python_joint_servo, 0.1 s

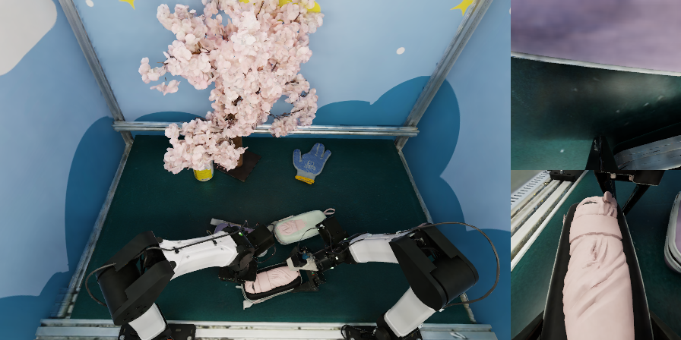R joints 32 96 31 -8 -56 -70, 165 -62 19, -24 81 -54, 96 27 -1, 81. L joints -53 94 53 -47 -1 -47, 161 91 18, 2 -1 -100, -9 -100 1, 0. Camera -113 63 885, 62 -2 -79, 0 -100 2
right.servo_j([0.554, 1.684, 0.549, -0.132, -0.974, -1.215])
right.gripper.move(0.081)
left.servo_j([-0.924, 1.647, 0.929, -0.820, -0.022, -0.821])
left.gripper.move(0.000)

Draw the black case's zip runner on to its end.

right.gripper.move(0.072)
left.servo_j([-0.984, 1.598, 0.868, -0.819, -0.013, -1.144])
